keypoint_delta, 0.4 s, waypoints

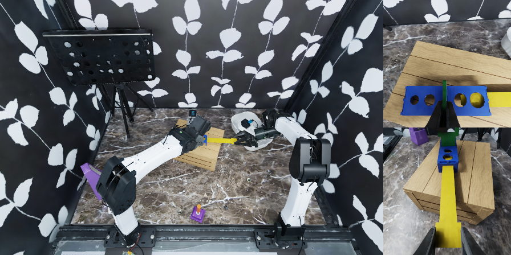R 223 721 508, -87 49 2, 4 3 100, 33. L 8 677 507, 3 70 72, 100 0 -5, 4. Camera 871, 1 78 63, 100 -1 0

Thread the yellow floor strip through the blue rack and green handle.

R486496498505507516505506493 L499500500496500499505500499
